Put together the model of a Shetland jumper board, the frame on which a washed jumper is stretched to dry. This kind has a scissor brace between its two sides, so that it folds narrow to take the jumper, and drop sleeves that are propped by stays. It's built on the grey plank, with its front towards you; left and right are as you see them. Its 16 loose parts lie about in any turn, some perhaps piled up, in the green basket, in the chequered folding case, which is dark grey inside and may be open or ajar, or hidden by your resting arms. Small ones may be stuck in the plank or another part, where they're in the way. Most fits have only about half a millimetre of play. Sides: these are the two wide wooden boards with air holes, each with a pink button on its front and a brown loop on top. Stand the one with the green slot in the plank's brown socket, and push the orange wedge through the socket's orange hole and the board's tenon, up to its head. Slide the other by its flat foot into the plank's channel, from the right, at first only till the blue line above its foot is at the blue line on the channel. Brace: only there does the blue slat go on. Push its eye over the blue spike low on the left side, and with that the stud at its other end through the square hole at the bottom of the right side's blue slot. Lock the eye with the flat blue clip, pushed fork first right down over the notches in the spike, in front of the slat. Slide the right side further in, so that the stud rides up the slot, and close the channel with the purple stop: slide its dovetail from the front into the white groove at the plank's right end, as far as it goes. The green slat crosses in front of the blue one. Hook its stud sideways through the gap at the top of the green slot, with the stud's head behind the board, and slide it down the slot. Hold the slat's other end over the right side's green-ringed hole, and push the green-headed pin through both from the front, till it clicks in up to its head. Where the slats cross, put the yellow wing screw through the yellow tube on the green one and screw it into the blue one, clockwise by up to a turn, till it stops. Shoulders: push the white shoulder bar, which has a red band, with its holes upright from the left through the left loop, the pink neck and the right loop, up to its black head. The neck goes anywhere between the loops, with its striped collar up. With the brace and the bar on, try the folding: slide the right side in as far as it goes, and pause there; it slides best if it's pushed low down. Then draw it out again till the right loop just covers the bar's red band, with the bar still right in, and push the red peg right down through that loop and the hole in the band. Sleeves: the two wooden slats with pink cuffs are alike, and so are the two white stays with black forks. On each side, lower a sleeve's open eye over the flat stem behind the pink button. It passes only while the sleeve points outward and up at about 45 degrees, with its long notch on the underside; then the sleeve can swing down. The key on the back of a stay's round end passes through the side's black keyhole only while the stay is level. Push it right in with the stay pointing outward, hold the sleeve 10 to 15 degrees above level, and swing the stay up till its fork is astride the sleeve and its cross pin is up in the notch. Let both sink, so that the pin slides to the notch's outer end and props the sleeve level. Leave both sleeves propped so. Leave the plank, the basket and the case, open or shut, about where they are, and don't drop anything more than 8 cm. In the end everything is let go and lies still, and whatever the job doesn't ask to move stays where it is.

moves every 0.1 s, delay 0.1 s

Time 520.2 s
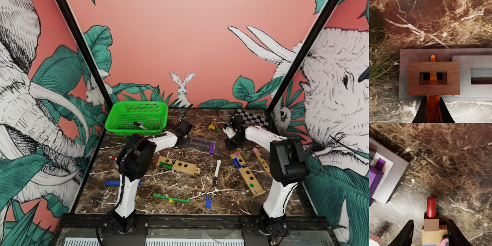C550 R568709377495597524595497531044 L499713387511587549597501476013

L499500492
L498500490
L497500487
L497500485
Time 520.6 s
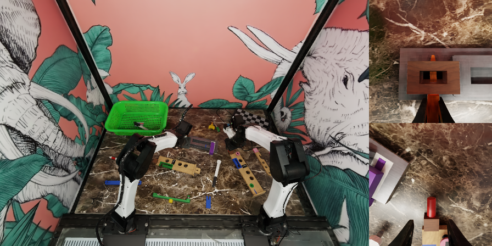C550 R568709377495597524595497531044 L499713386511587549597501477013

L497500484
L497500485
L497500485
L497500485
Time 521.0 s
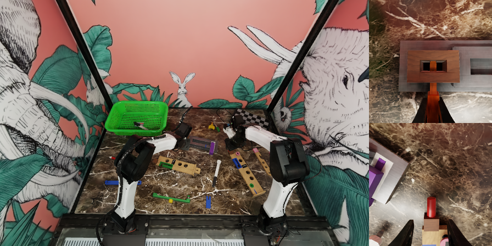C550 R568709377495597524595497531044 L498713383511587549597501477013

L497500485
L497499485
L497499486
L497499486
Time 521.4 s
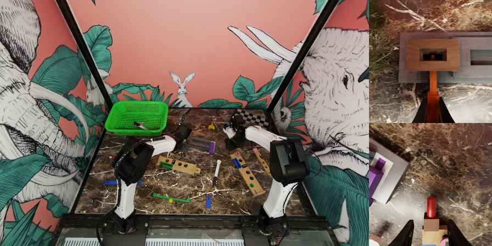C550 R568709377495597524595497531044 L498713380510587548597501477013

L497499487
L497498487
L497498488
L497498488
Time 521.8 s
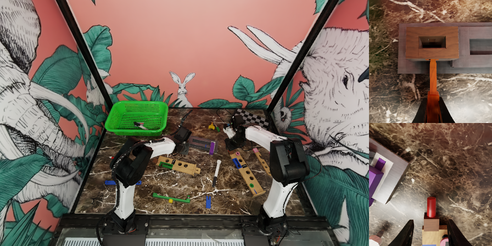C550 R568709377495597524595497531044 L497713376510587548597501476013

L497498491
L497498494
L497497497
L497497498
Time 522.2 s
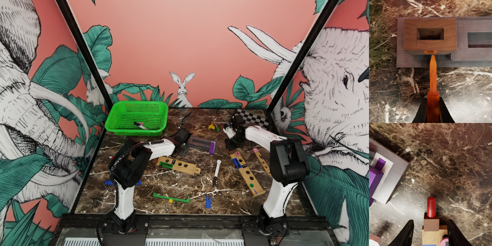C550 R568709377495597524595497531044 L497713375511587548597501476013

L497498497
L497498498
L498498500
hold
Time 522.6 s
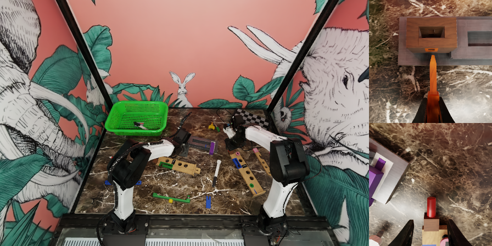C550 R568709377495597524595497531044 L496713374511587548597500477013

hold
hold
hold
hold
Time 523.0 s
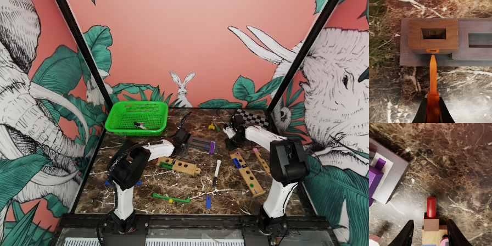C550 R568709377495597524595497531044 L496713374511586549597501477013

R500507504500501499500
R499514506
R499519507500501498500
R499522506
R500520504
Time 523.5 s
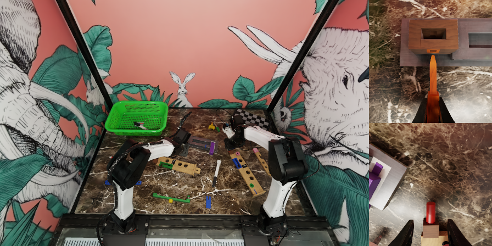C550 R568711379495597526595496531044 L496713374511586549597501477013

R501517502
R501516501
R501515500
R501517498
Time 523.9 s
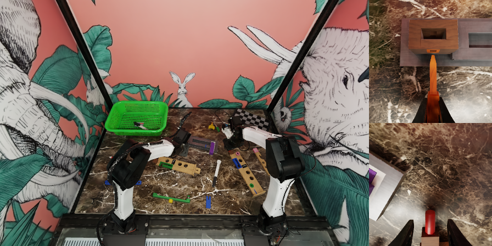C550 R567714382496596527595496531044 L496713374511586549597501477013

R501519497497501499500
R502517496497501499500
R502515495497501499500
R502513494497501499500
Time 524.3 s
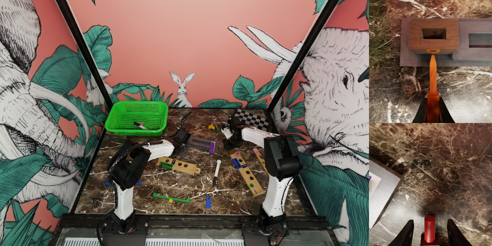C550 R567716382496596527595496531044 L496713374511586549597501477013

R502512494497501499500
R502512493497501499500
R502512493497501499500
R502512493497501499500
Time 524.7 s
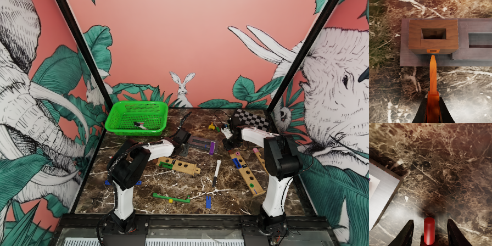C550 R567717383496596527595495530044 L496713374511586549597501477013

R501509493497501500500
R501504496
hold
hold
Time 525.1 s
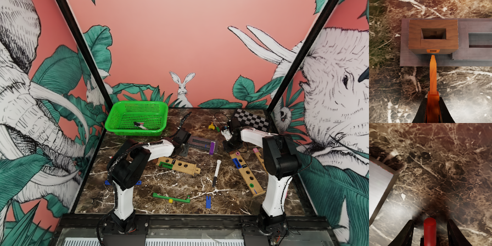C550 R568719381497597525595496530044 L496713374511586549597501477013

hold
R500499500500500500460
R500499500500500500460
R500499500500500500478
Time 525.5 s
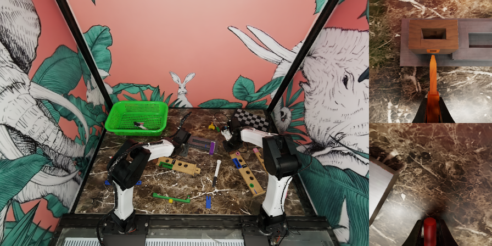C550 R568719381497597525595496530018 L496713374511586549597501477013

R500499500500500500487
R500499500500500500487
R500499500500500500487
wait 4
R501499501
R502499502499500501490
R501499502498500502490
R501499503498500503490
R498499504498499503490
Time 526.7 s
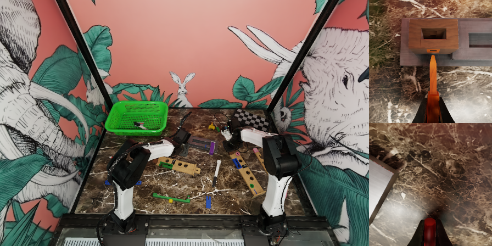C550 R567719380497597524595496530014 L496713374510587549597501477013

R498499507
R497499508
R497499509
R497499509
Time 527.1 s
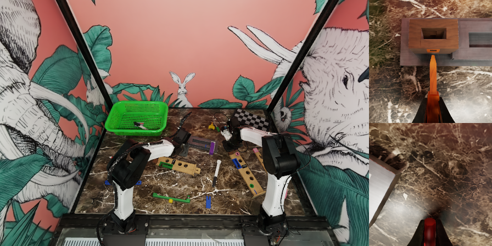C550 R567720381496597522595497530014 L496713374510587549597501477013

R497499510
R497499510
R497499510
R496499510
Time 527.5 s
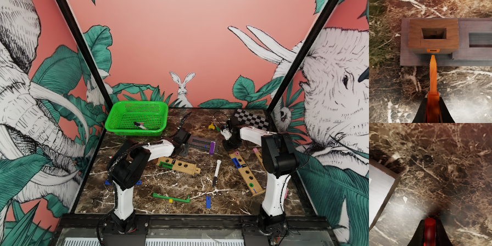C550 R567720382496598522595497530014 L496713374510587549597501477013

R496499510
R496499510
R497499510
R497499510
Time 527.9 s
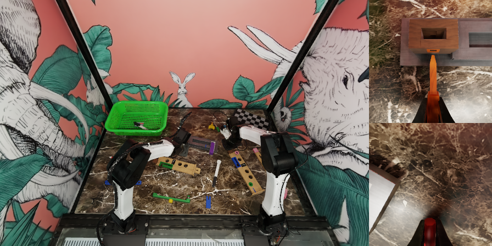C550 R566719383496598522595497530014 L496713374510587549597501477013

R497499510
R497499510
R497499510
R497499510
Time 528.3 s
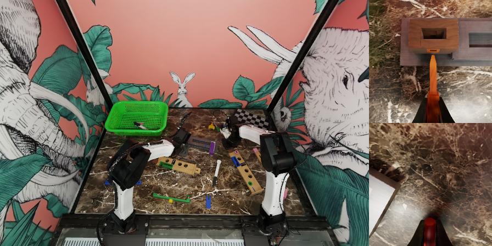C550 R566719384496598522595497530014 L496713374510587549597501477013

R496499511
R497499509
R497500508
R498500506
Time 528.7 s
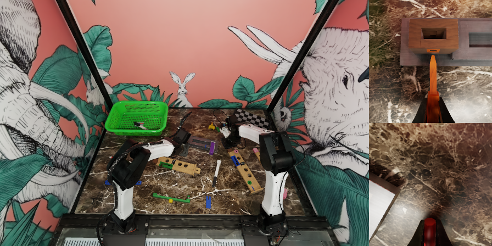C550 R566719385496598522595497530014 L496713374510587549597501477013

R498500506
R498500506
R498500506
R498500506
R498500504
R498500503
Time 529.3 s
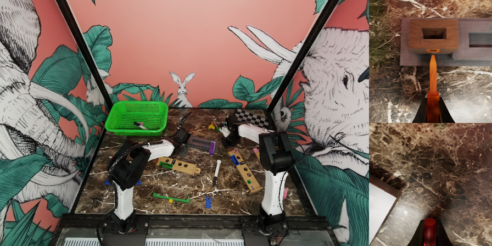C550 R565720386495597522595498530014 L496713374510587549597501477013

R499500502
hold
hold
hold
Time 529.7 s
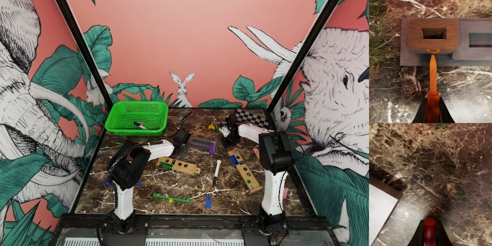C550 R565720387494597522595499530014 L496713374510587549597501477013

R500500501501500500514
R500500500501500499513
R500500500501500499511
R501500498
R503500497
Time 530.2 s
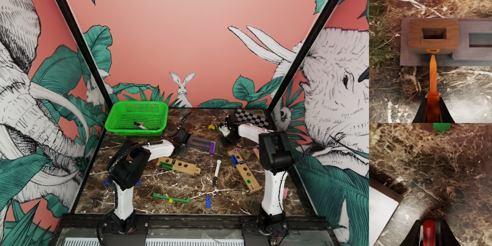C550 R565719388494597524595499530026 L496713374510587549597501477013

R503501497
R504491494 L497494493
R506482492498500499500 L493488487
R506469489 L484485485499502501490
R505456489 L478484488
R506444492506496503500 L468490494497504501490
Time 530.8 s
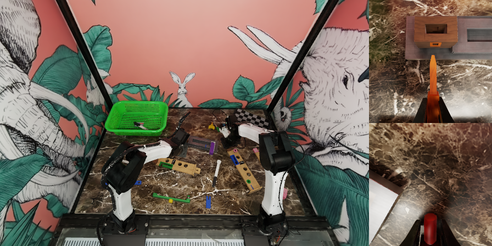C550 R565718384495598519595499530026 L494709371511586549597501476013

R508440492510493505500 L458497498496505502490
R507454492509493505500 L465502500496504502490
R506469487507491505530 L467503498497506502490
R503480485507489506530 L468502498498508502490
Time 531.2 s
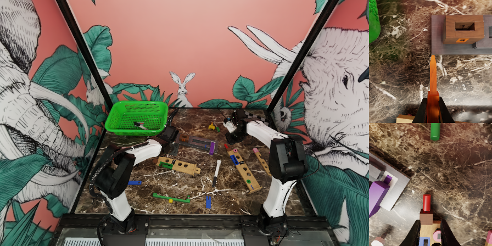C550 R568703384491595528594499533033 L482706371510587548597502476013

R504482484508487508516 L461500498498509501490
R502480492509490507500 L470499501499507501490
R502473495513490509500 L471499499500508500490
R501472493514489511500 L471501495500509500490
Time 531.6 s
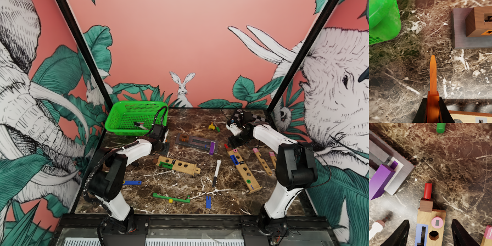C550 R570701379483594530591503541055 L470706372511588546596503473013

R504473488513489512500 L468501493500509499490
R505467486515489515500 L461499496501508499490
R503464484517488518500 L462499495502509499490
R499471487514490514500 L477500495502509499490
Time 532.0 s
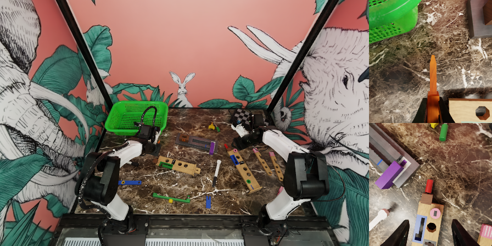C550 R574695375471588538588508547055 L458706370513588545595502468013

R495469487516488514500 L482508494502508499490
R493469485518485514500 L484514494503508498490
R493469479520483514500 L487521495502507498490
R494467480522483513500 L490521500503505498490
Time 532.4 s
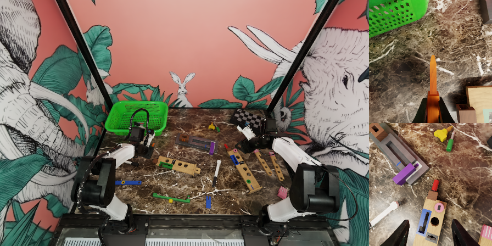C550 R576689369456577546582514555055 L448710366515589544593502464013

R491472487519486509500 L500512506504505498490
R489475489518486508500 L503514507503504498490
R490478489516488506500 L503517505502502498490
R493481489515489505500 L502518503
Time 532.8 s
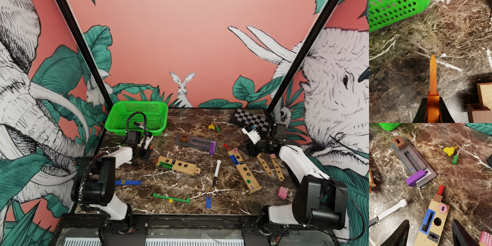C550 R575683365446566552575510565055 L448713367516587546592503461013

R494481490514491504500 L502518502
R494483491513492504500 L502515503
R494485491511493504500 L502515503
R494486492510493503500 L502515502
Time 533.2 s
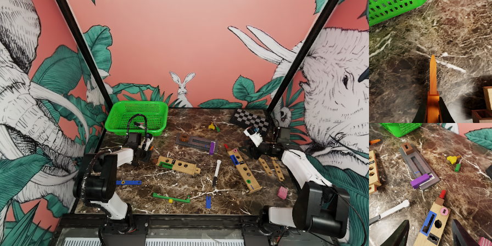C550 R574681363442561554572507569055 L448716367516587547592503461013

R495485492510494503500 L502513501
R496486491511494503500 L501510501
R496488492509495503500 L501508501
R496489494507495502500 L502507501
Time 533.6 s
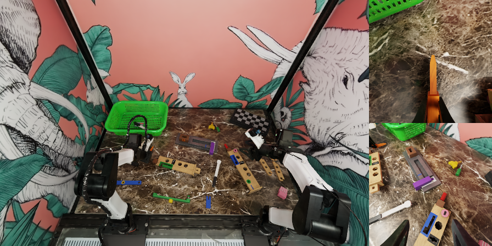C550 R574679361439556556569503572055 L448717368517587547592503461013

R495490497506496502500 L502508500
R496491497505497502500 L501508500
R496491497504497502500 L501507499
R496492496504497502500 L500504499
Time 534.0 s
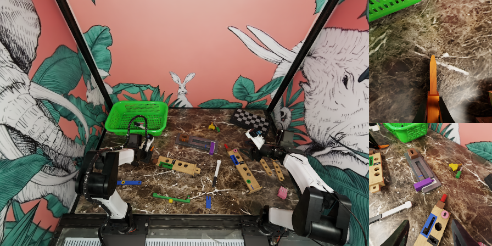C550 R574678361438554556568502573055 L448719368518587546592502461013

R497493497503498501500
R498496497
R499499499
hold
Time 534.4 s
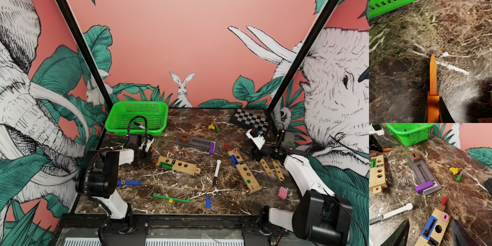C550 R573676360436552557567500575055 L448719368518587547592502461013

hold
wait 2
L500500500499500500514
L500500500499500500513
L500500500499500500512
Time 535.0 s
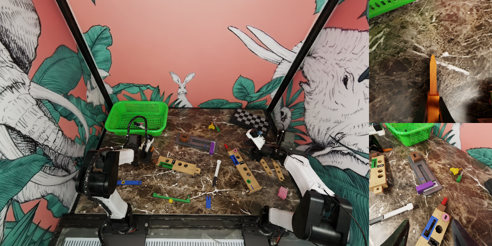C550 R573676360436552557567500575055 L448719368518587547592502461020

hold
hold
hold
L498490496
L497480492
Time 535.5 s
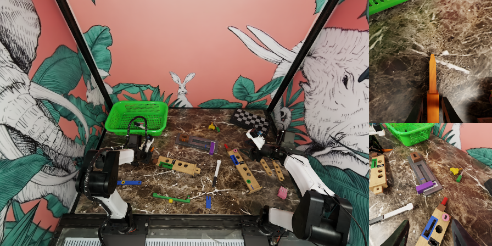C550 R573676360436552557567500575055 L448719367518587546592501460025

L495469486501501500500
L495459484
L503461486501508502500
L511469487498514503500
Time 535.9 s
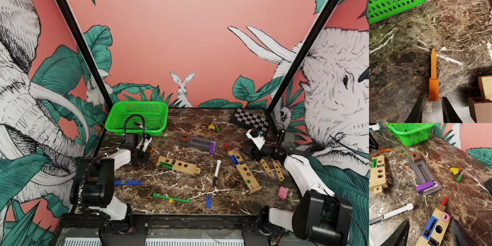C550 R573676360436552557567500575055 L446711364518587546592502460025

L519478490496520504500
L524483491496523505500
L529486490496526505540
L530489491496527505540
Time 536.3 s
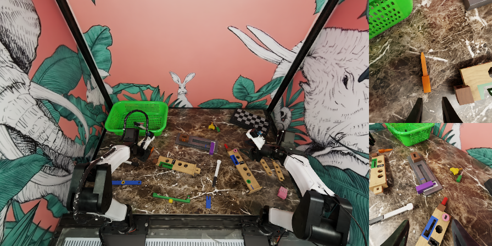C550 R573676360436552557567500575055 L450704363522588541584504445035

L530494491495528505540
L530498490495528505521
L530501488495529504511
L530501488495529503500
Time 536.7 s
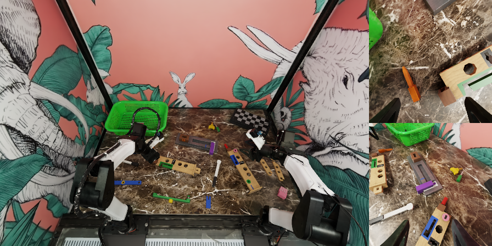C550 R573677360436552557567500575055 L458702362527591531566506425084

L530501488496529502500
L530502488496529502500
L529502486496529501500
L529502486496529501500
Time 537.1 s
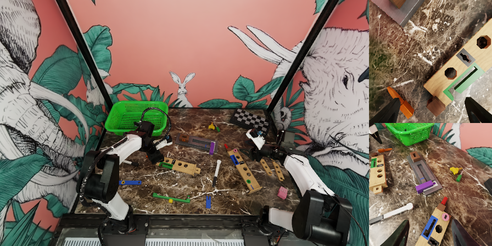C550 R573677360436552557567500575055 L466703360532593519542504409085

L527501485497529501500
L527500485497530501500
L525498484497530501500
L523497484496529501500
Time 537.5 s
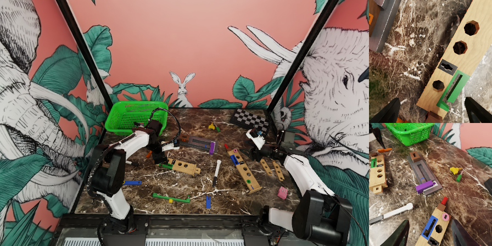C550 R573677360436552557567500575055 L474704358534594509515504401085

L515498485496521501500
L513497484496519501500
L511497484496518501500
L511497486496516501500
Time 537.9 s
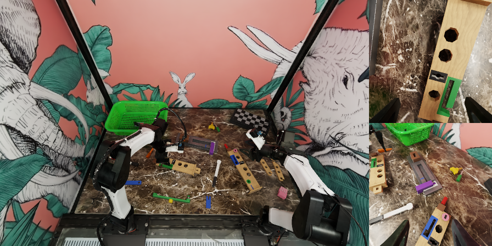C550 R573677360436552557567500575055 L479703357533594500493503400085

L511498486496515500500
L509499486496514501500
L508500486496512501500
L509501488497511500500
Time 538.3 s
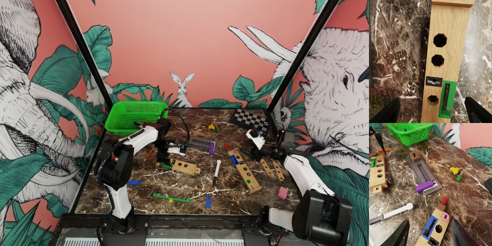C550 R573677360436552557567500575055 L481703356532595495479502402085

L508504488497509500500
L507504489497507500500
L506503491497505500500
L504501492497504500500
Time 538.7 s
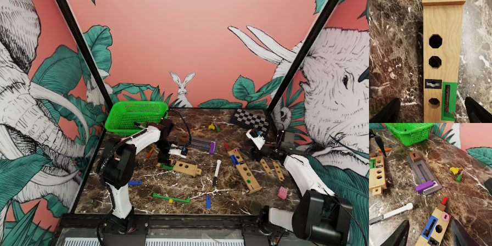C550 R573677360436552557567500575055 L483704355531595493472502404085

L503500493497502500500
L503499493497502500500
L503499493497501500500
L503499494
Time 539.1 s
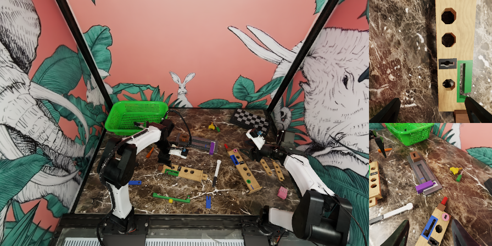C550 R573677360436552557567500575055 L483704354530595491470501405085

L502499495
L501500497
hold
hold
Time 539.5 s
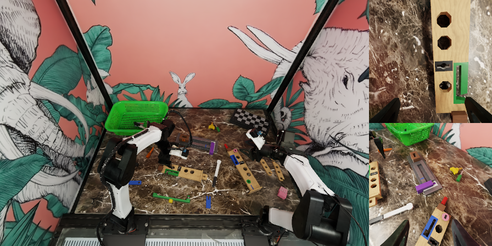C550 R573677360436552557567500575055 L483704353530595489470499405085

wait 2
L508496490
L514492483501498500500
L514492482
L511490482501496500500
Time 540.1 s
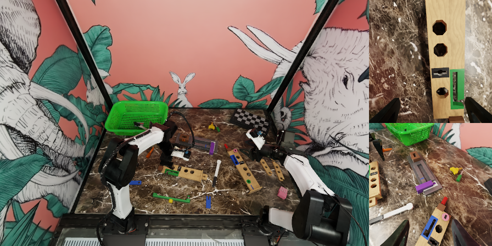C550 R573677360436552557567500575055 L487704350530595487468497405085

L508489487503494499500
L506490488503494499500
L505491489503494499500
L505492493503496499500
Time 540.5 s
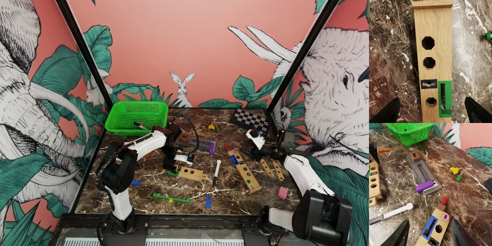C550 R573677360436552557567500575055 L490702344530595487470497405085

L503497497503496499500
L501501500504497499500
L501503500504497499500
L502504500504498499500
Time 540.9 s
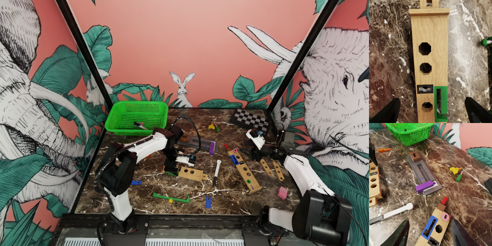C550 R573677360436552557567500575055 L492703342530595487472496404085

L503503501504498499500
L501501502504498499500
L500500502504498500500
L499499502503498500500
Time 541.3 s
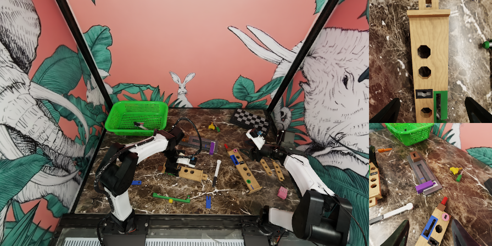C550 R573677360436552557567500575055 L493704341531594488472497404085

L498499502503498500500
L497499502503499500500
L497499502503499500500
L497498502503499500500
